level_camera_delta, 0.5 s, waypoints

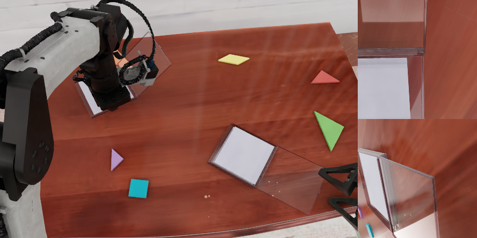R 309 656 187, -63 59 51, 45 81 -39, 93. L -149 653 376, -1 100 -3, 48 -3 -87, 2. Camera 705, 0 89 46, 100 0 0

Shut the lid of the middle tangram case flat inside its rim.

R491495505506504506501 L503486494503505499498
